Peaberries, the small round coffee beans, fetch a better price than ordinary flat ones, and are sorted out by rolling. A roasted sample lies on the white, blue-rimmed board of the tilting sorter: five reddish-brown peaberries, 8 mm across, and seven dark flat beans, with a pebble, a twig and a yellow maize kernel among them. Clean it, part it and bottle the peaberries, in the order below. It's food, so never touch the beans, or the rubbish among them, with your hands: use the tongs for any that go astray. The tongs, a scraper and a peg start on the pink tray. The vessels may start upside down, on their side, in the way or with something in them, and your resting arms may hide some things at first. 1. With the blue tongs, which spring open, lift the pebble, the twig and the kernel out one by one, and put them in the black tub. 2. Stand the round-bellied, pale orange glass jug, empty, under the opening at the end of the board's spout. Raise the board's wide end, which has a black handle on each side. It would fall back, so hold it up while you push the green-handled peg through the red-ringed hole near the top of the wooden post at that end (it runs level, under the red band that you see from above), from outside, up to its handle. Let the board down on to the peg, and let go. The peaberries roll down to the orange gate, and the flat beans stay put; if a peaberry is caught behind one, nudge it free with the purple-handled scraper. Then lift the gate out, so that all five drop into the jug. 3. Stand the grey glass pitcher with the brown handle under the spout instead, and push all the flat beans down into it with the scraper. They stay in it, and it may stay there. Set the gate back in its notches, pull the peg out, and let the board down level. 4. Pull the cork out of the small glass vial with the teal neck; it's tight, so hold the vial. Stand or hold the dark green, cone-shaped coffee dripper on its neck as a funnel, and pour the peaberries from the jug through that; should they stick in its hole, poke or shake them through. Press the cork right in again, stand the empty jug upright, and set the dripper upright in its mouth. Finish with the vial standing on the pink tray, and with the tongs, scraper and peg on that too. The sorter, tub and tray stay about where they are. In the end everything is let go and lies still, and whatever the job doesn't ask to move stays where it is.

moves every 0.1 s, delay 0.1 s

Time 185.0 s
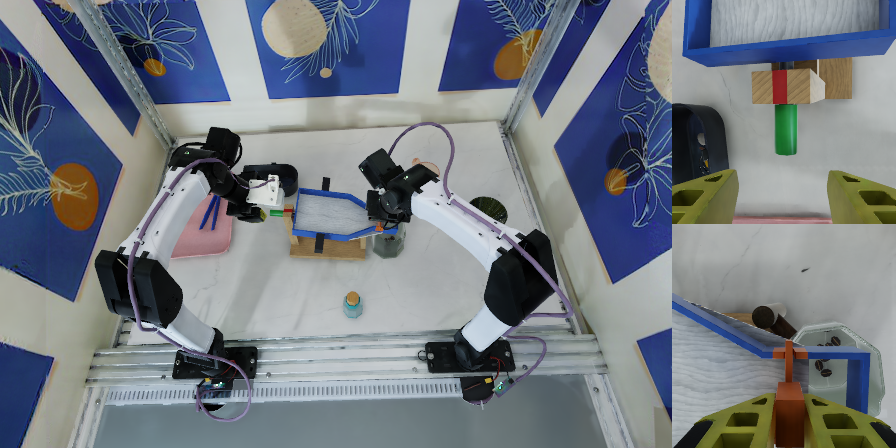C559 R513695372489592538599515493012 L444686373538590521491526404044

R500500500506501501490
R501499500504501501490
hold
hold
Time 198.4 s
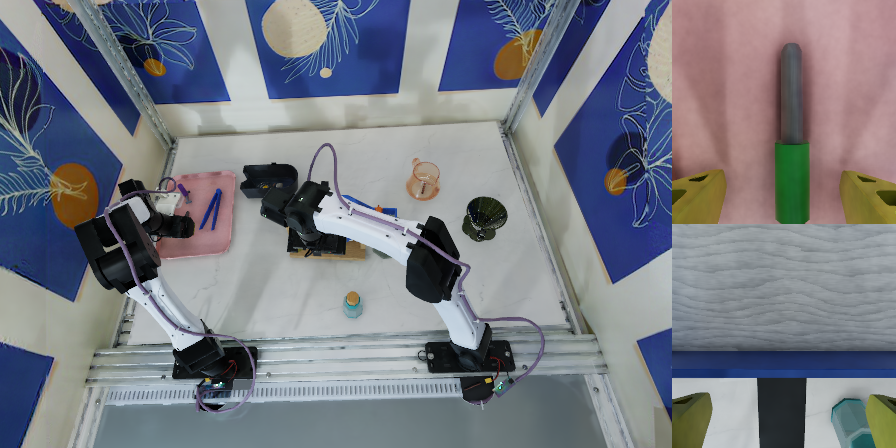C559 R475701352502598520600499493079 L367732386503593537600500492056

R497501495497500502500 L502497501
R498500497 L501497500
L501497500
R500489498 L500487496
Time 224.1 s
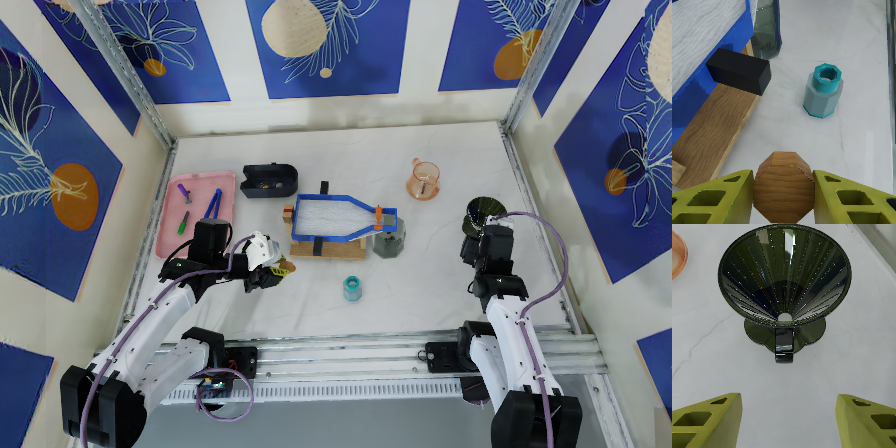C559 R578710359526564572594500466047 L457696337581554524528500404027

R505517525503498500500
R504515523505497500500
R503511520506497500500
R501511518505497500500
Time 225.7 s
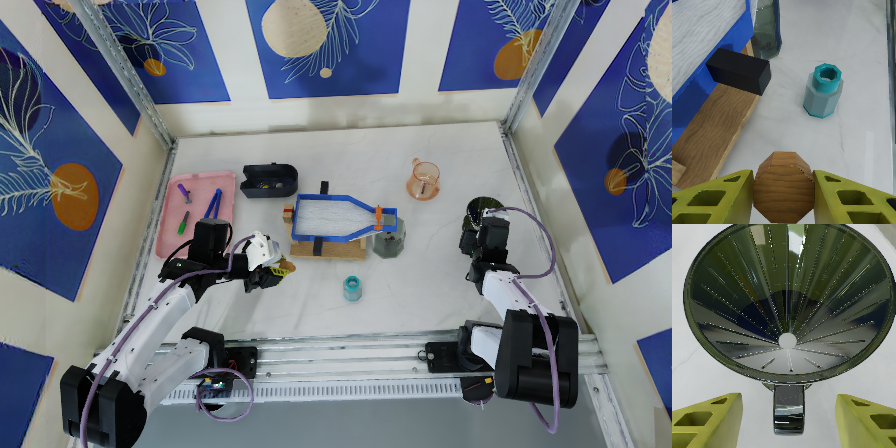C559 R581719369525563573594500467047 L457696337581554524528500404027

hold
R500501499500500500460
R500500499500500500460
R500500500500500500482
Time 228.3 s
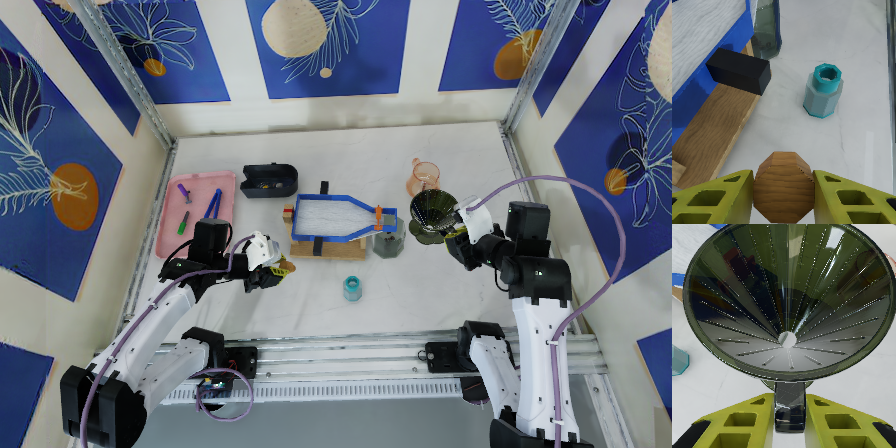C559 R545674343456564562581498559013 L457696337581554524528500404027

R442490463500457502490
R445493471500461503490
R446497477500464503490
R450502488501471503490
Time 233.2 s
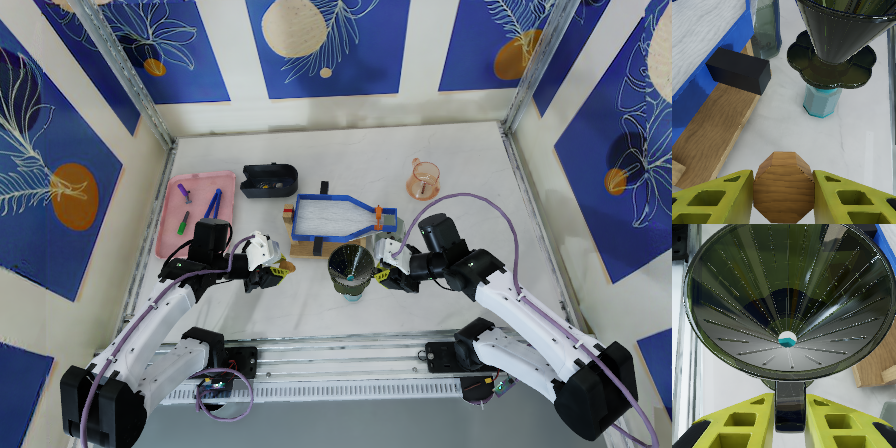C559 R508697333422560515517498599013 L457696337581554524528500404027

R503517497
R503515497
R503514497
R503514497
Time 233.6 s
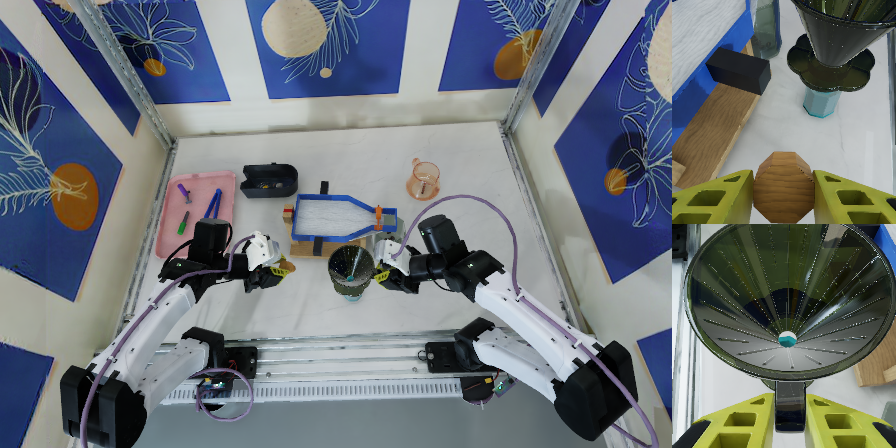C559 R508698333421560515517498599013 L457696337581554524528500404027

R503514497
R503514497
R503512497
R501507499
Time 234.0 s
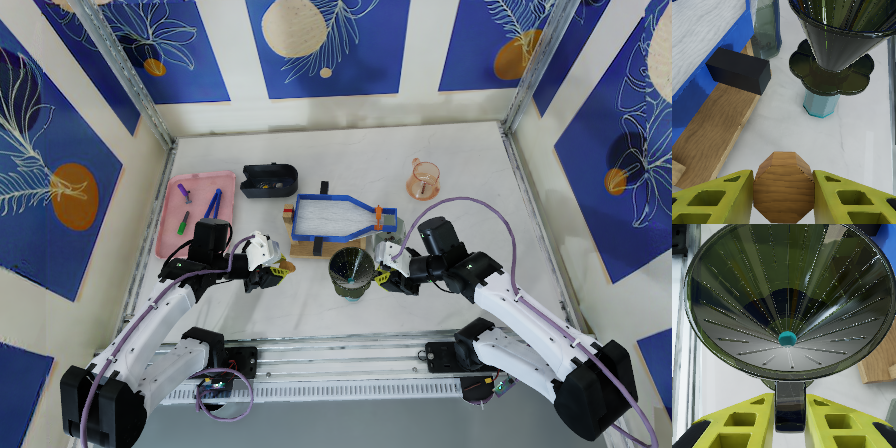C559 R509700332422561514517499599013 L457696337581554524528500404027

R500503500
hold
hold
hold
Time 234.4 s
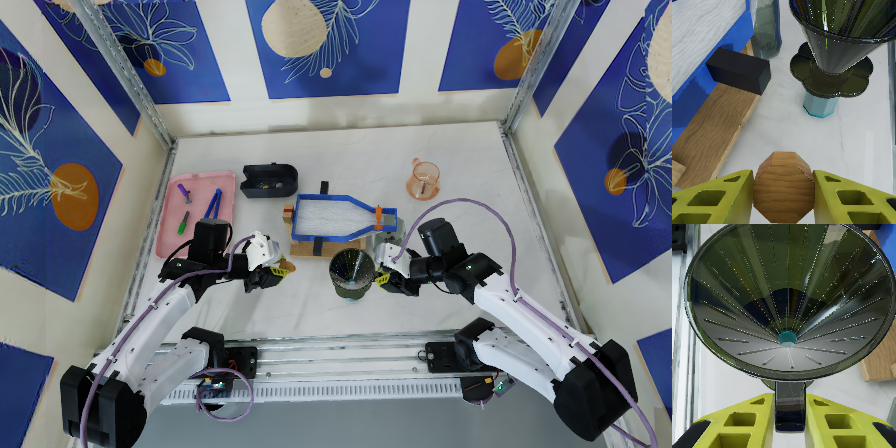C559 R509701332422561514516499599013 L457696337581554524528500404027

hold
R501504500
R500505500
R500505500
R500503500
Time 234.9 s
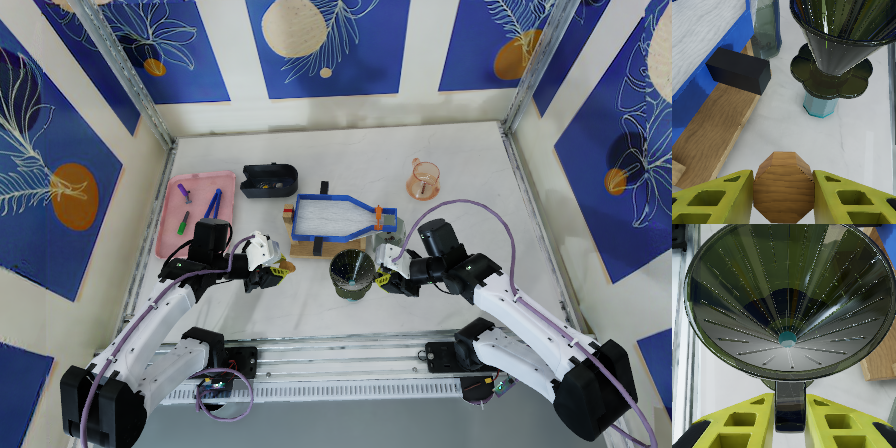C559 R509701332422561514516499599013 L457696337581554524528500404027

R500503500
R501503500
R501503500
R501503500
R501503499
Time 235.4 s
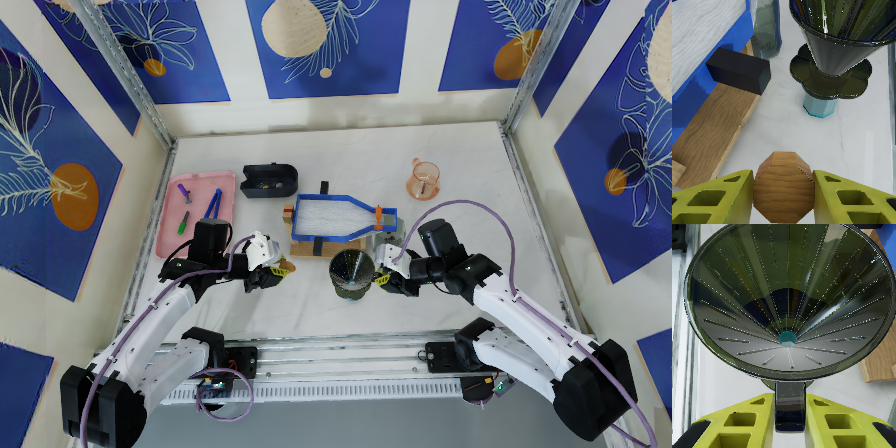C559 R509702332422561514516498599013 L457696337581554524528500404027

R501503499
R501503499
R501503499
R501503499
R501503499
R501502499
R501502499
R501502499
R501502499
R501502499
R501502500
R501502500
R501502500
R501502500
R501502500
hold
R501501500499501499540
R501501500499501499540
R501501500500501500540
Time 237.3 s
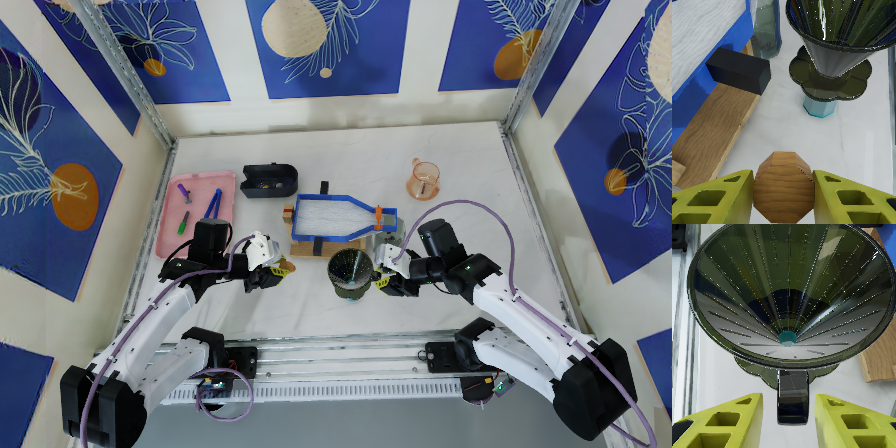C559 R509702332422561513516499599038 L457696337581554524528500404027

R500498501501501500540
R499497501501500501535
R499495502501500501515
R499494501
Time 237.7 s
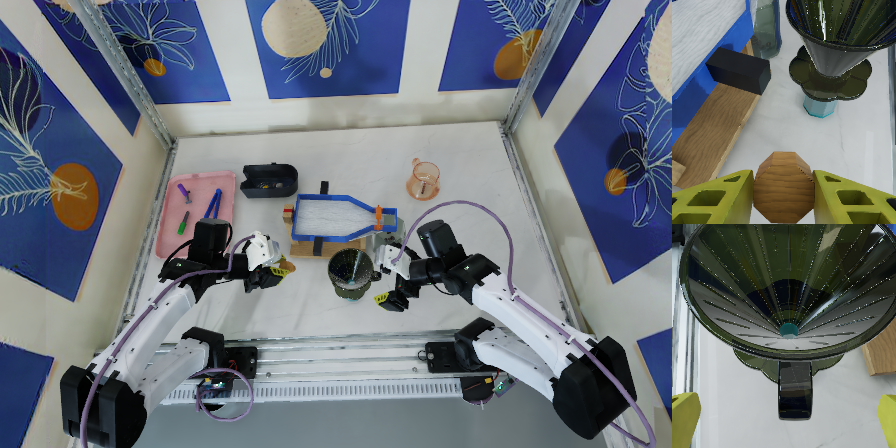C559 R509704332423562513517500599092 L457696337581554524528500404027

R499495501
R498495501
R499495501
R499495501
R499495501
R504490499
R511486498
R519480499501503502500
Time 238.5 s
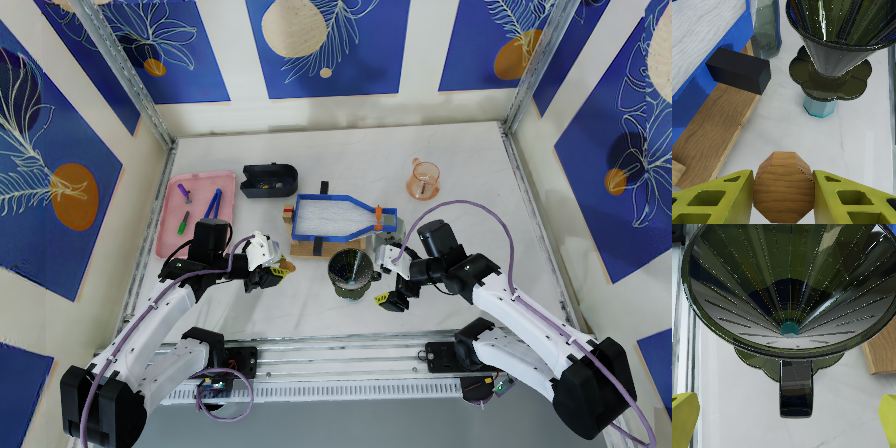C559 R510703332423563514518500598092 L457696337581554524528500404027

R524478497501504502500
R531479501501512504500
R538480506500521507500
R545487523502527510500
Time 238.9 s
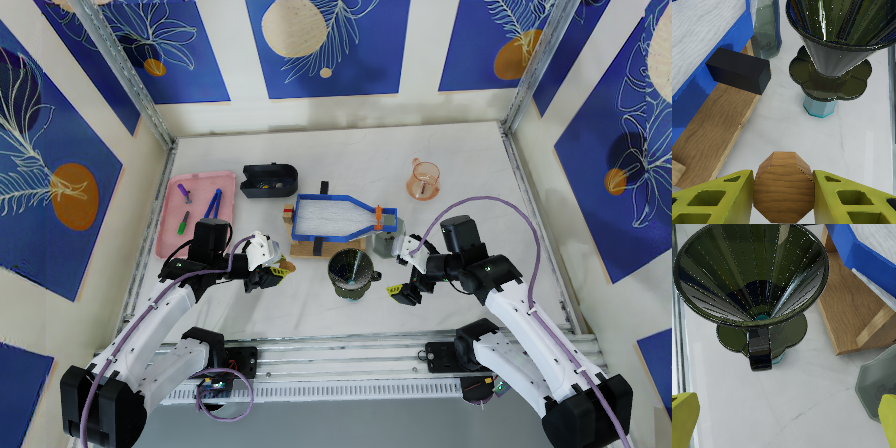C559 R520695335425560527532497595092 L457696337581554524528500404027

R549494537503529512500
R547504547503524513500
R544512553505518513500
R539514560508510512500
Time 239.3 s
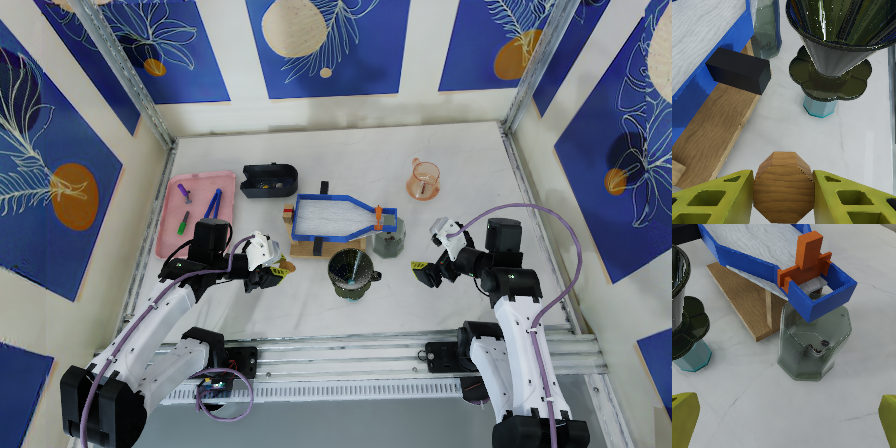C559 R538692348435551556565498576092 L457696337581554524528500404027

R537513564512505511500
R537510567516501509500
R537507568518501508500
R534505571520498506500
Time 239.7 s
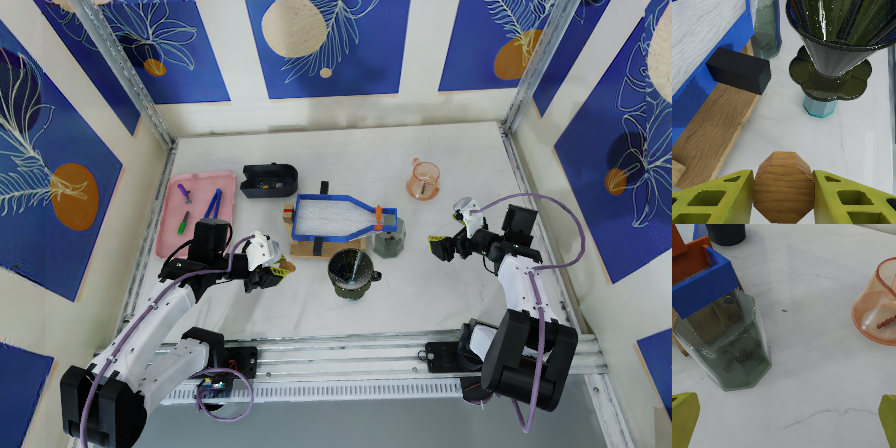C559 R552702368437545564574508567092 L457696337581554524528500404027

R531499576521497505500
R527497577521494504500
R522499573519493504500
R514499556515493503500
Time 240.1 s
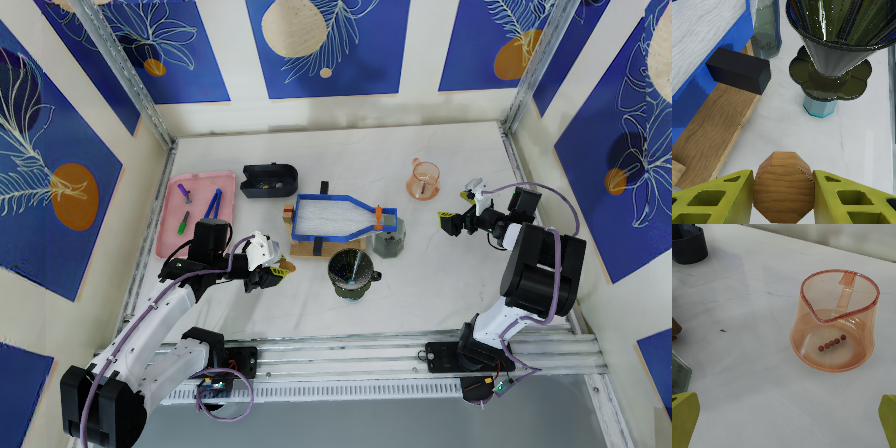C559 R562709391434534567573506568092 L457696337581554524528500404027

R509500540512493503500
R501499519508494502500
R498500507505495502500
R497502500503496502500
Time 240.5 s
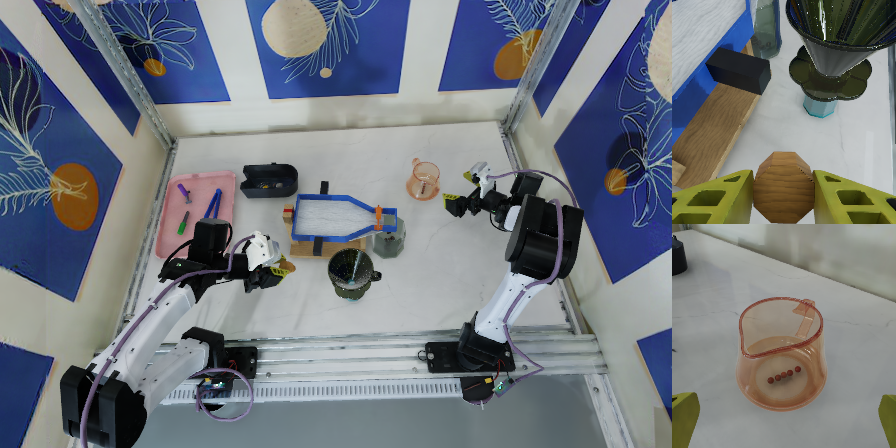C559 R566709404432526568571499571092 L457696337581554524528500404027

R497503499502497502500
R497504499501497502500
R497505499501497502500
R498505499
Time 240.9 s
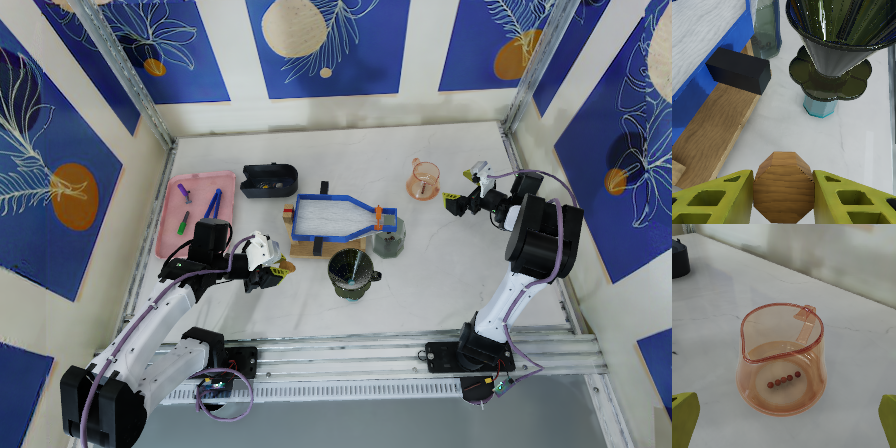C559 R565708404431525568569498572092 L457696337581554524528500404027

R499504499
hold
hold
hold
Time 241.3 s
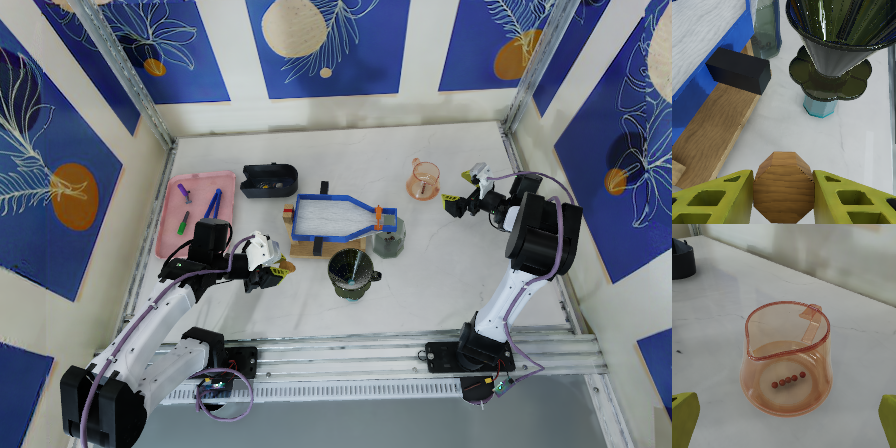C559 R565709404429523566568499573092 L457696337581554524528500404027

hold
hold
R496502503
R492503507
R490503510
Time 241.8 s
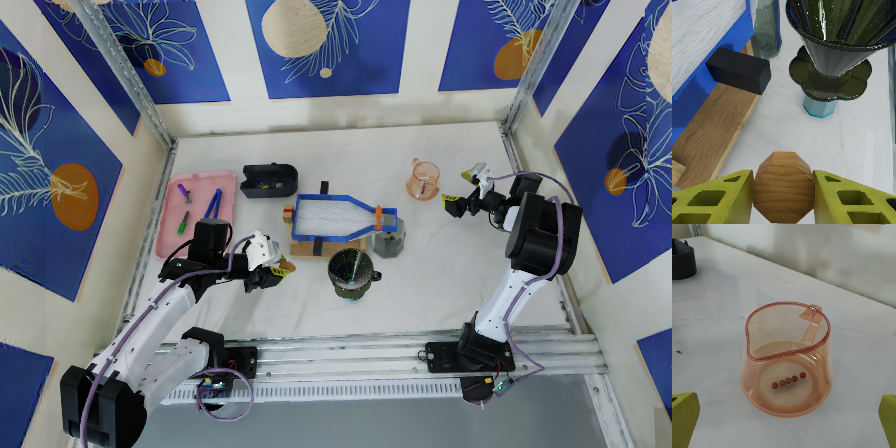C559 R565709404429523566568499573092 L457696337581554524528500404027

R488503512
R493501511
R500499510500503498500
R502500510500504498500
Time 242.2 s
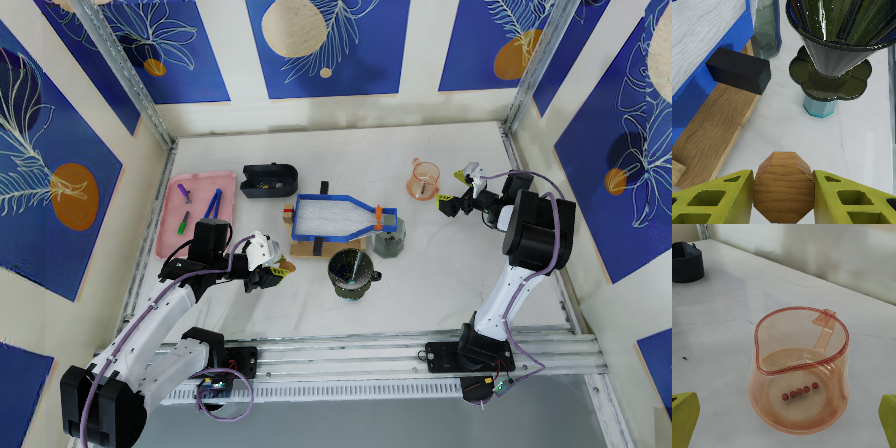C559 R560710405426522564566501575092 L457696337581554524528500404027

R500502512500504498500
R496504513500504498500
R494504514500504498500
R494503515500504497500
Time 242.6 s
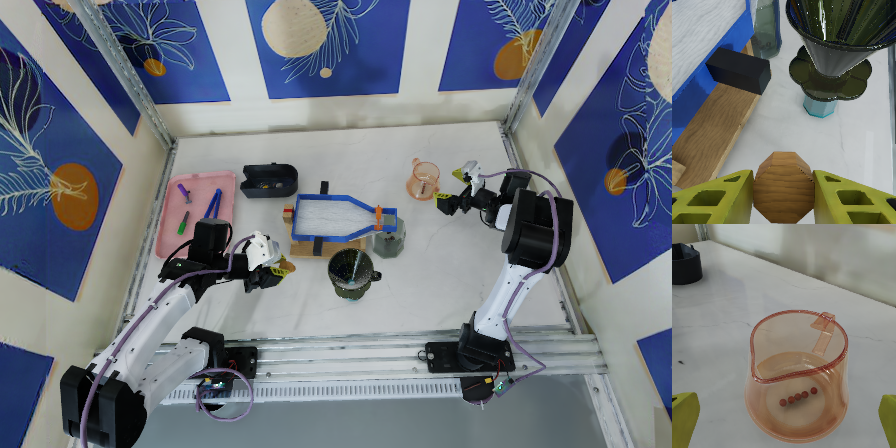C559 R559711407426522564566501575092 L457696337581554524528500404027

R495502516500505497500
R496502517500505497500
R496503516500505498500
R496504516500505498500
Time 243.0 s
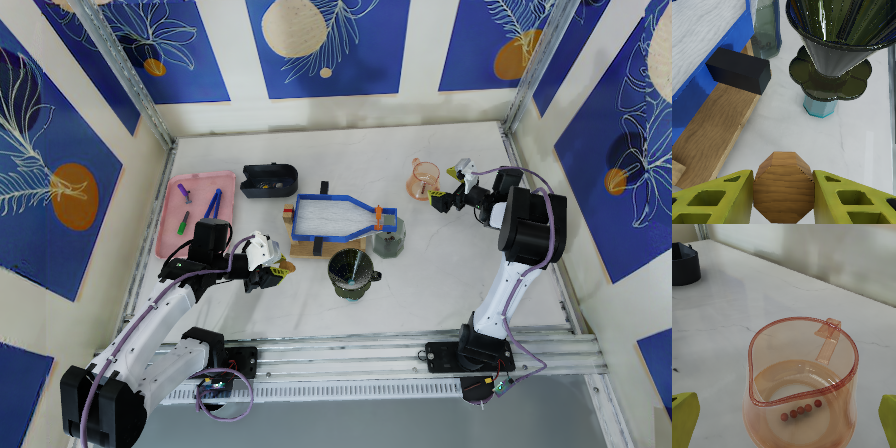C559 R556711409426522564565501576092 L457696337581554524528500404027

R496504516501505498500
R495502517501504498500
R495501517501504497500
R495501517501505497500
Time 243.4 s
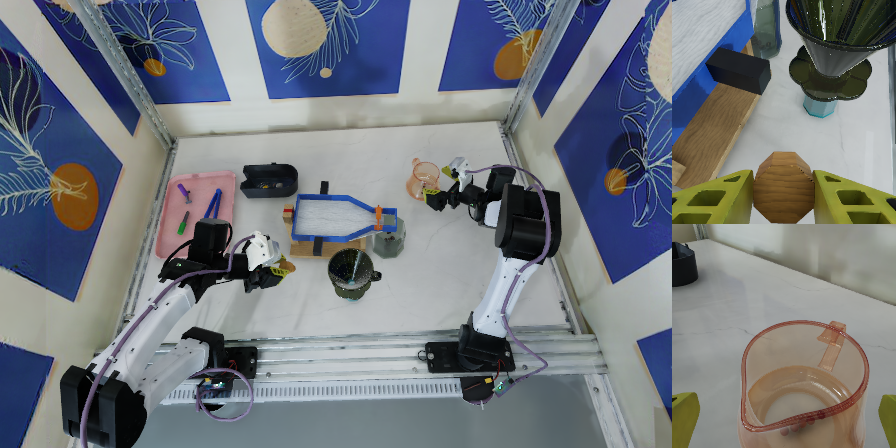C559 R553713412426522563565502576092 L457696337581554524528500404027

R495502516501505497500
R495504516501505498500
R496504516501505498500
R496503515501505498500
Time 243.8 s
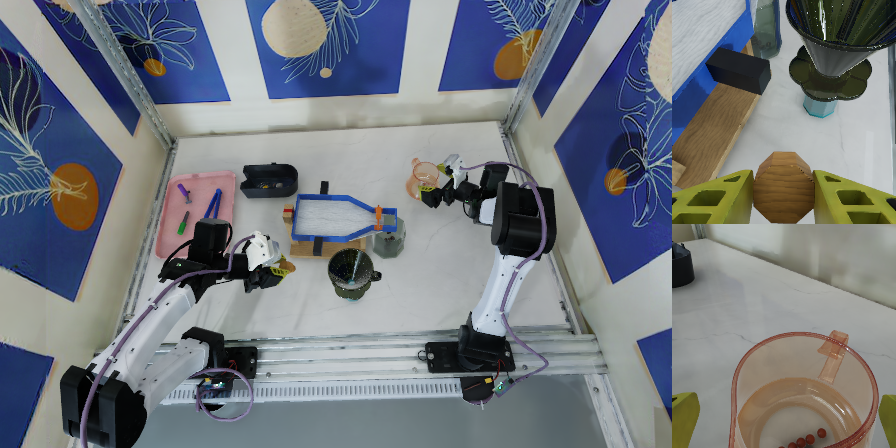C559 R550713415426522564565501576092 L457696337581554524528500404027

R496502515500505498500
R498501512500504498500
R500500510500504498500
R503501508500505498500
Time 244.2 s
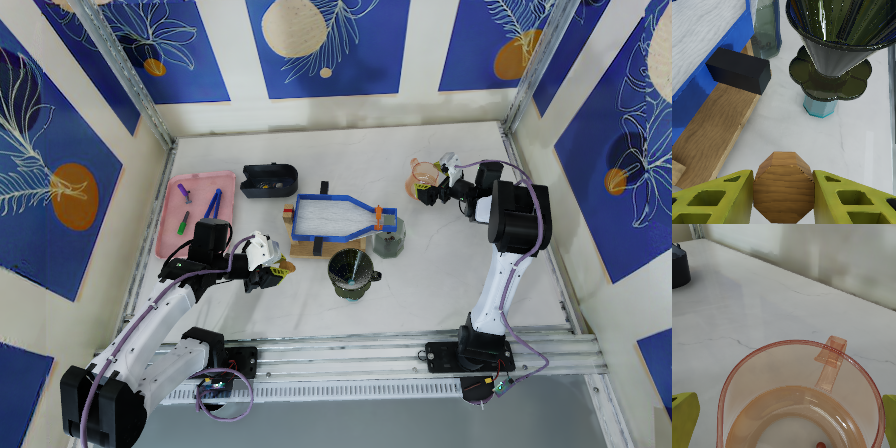C559 R548714417426522564565501576092 L457696337581554524528500404027

R503502507500505498500
R503502507500505498500
R503502506500504498500
R502501505501503498500
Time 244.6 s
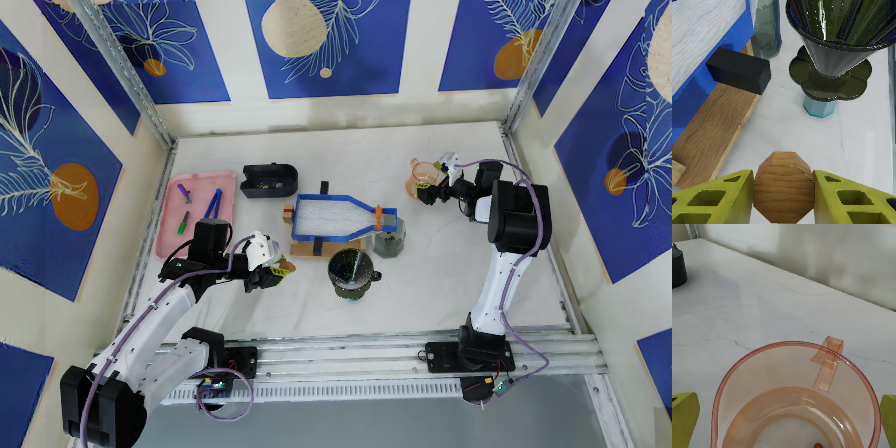C559 R548714418427523565567501575092 L457696337581554524528500404027

R502500504
R501499503
R501499502
hold
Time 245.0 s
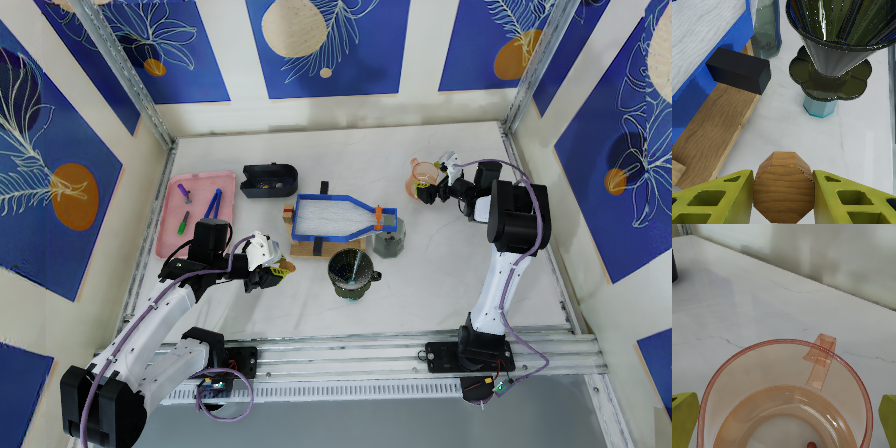C559 R549714419429524566568500573092 L457696337581554524528500404027

hold
hold
hold
R500499499500500500477
R500500499500500500477
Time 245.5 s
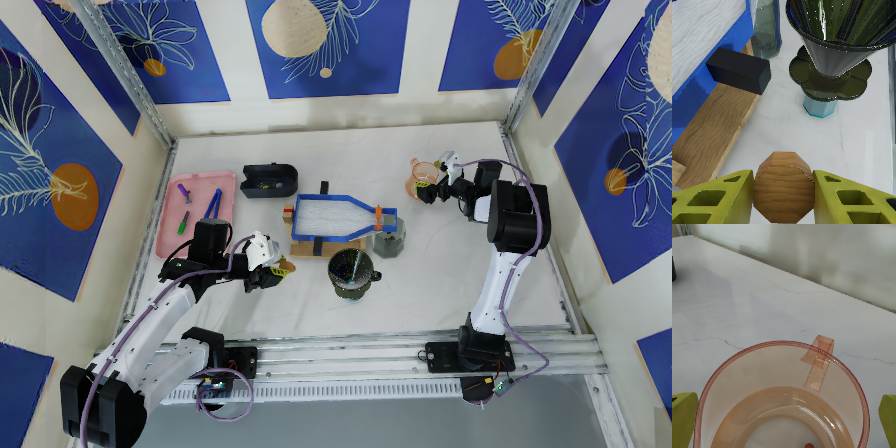C559 R549714419429523567568499573087 L457696337581554524528500404027

R500500500500500500487
R500500499500500500488
R500500499500500500488
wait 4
R500490499
R500481498
R498462487503493492490
R497444475506487485490
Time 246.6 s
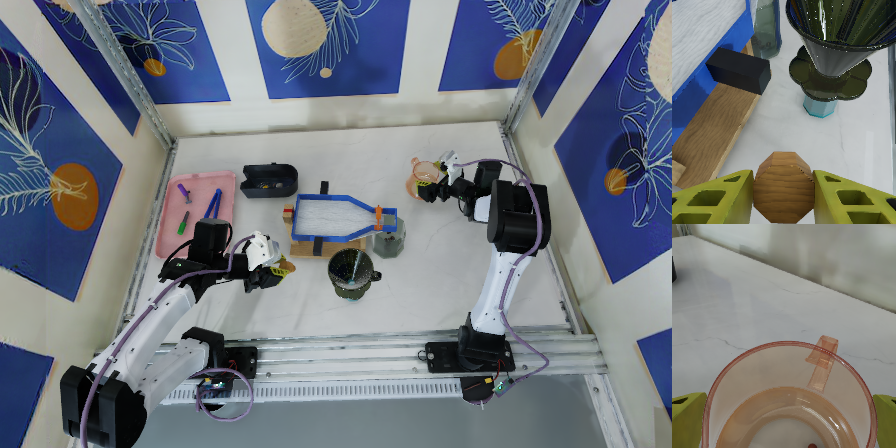C559 R549714419429524566568500573082 L457696337581554524528500404027

R494428458511480477490
R489419444516474473490
R486425430516471471490
R484438420512470471490
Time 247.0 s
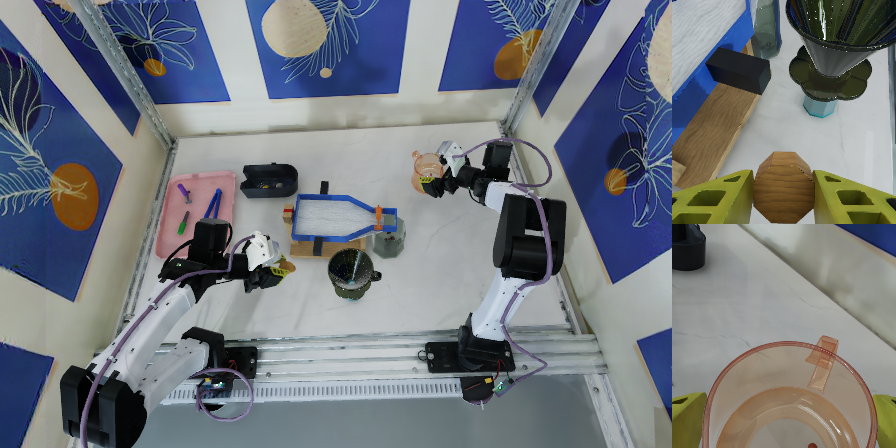C559 R547695411427536559554477581082 L457696337581554524528500404027

R478449415509469470490
R473454413509468469490
R465457412509468467490
R459458411510468467490
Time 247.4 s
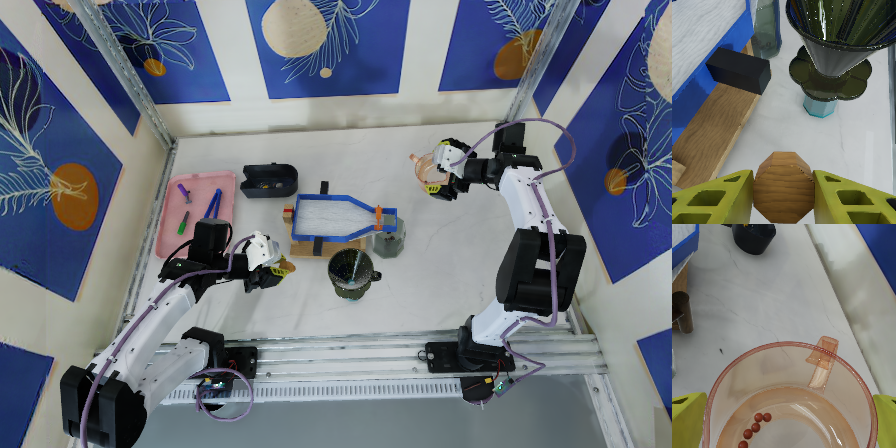C559 R542678392427552545519453586082 L457696337581554524528500404027

R459460412511469467490
R463463416511471467490
R466475426510475469490
R468486435509479471490
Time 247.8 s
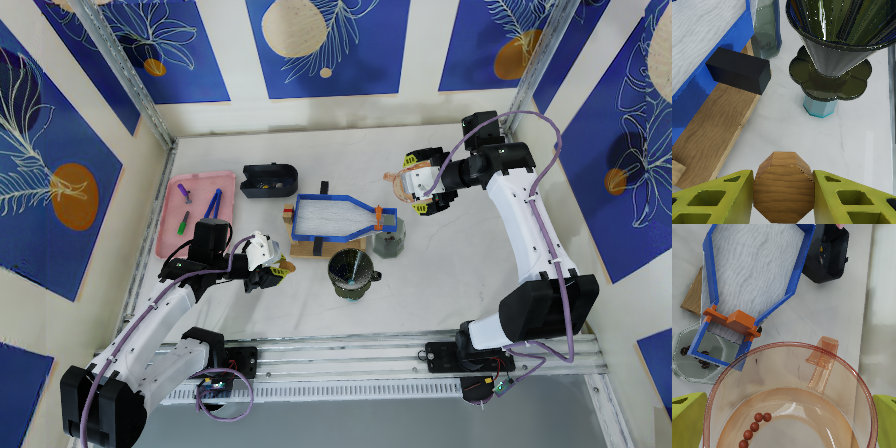C559 R525666370435570530473442577082 L457696337581554524528500404027

R472499447508484474490
R475505458508488476490
R480506469509492480490
R482505476509495484490
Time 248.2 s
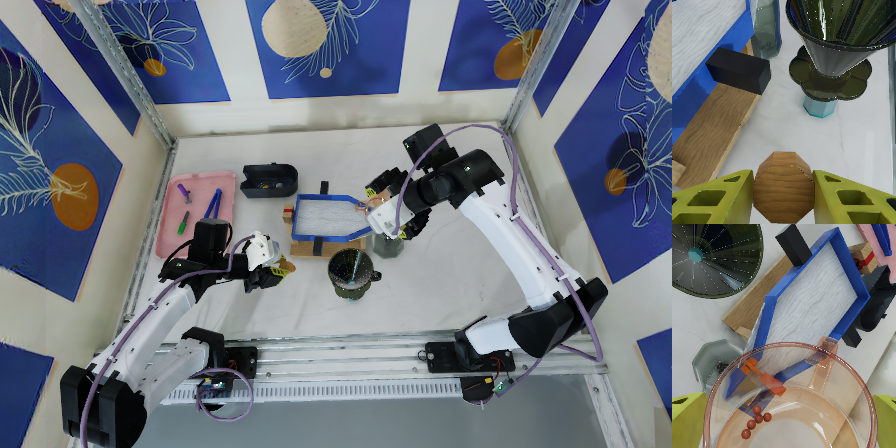C559 R510667353448583521440447560082 L457696337581554524528500404027

R489507486507499489490
R493511493505502493490
R496516499503504496490
R495521501502505497490
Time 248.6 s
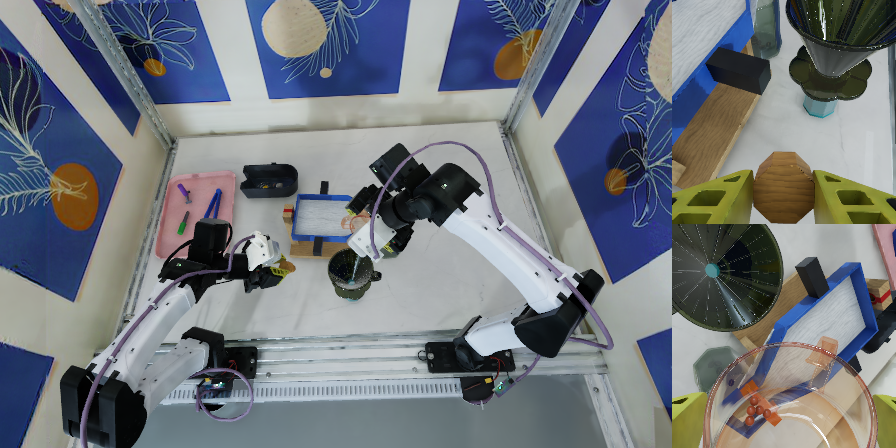C559 R503670347456587522430451552082 L457696337581554524528500404027

R494518500502504499490
R493514500502503501490
R496507502502503501490
R499501502502503502490
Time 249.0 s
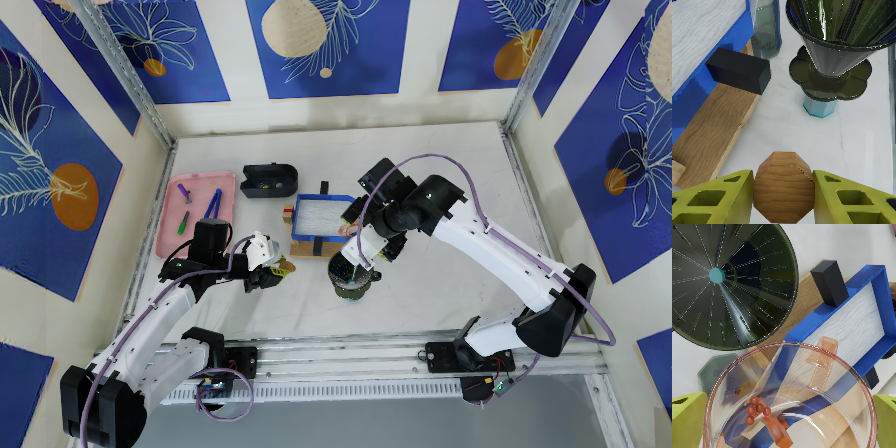C559 R501677346459588522430453553082 L457696337581554524528500404027

R501497502502503501490
R502498500502502501490
R503499499
R503499499
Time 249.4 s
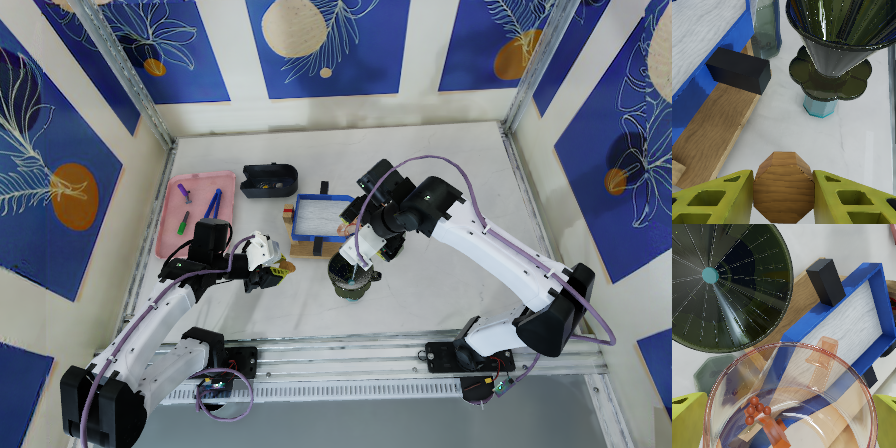C559 R500677347458588524431452554082 L457696337581554524528500404027

R503498499
R502496499
R502495499
R502495498
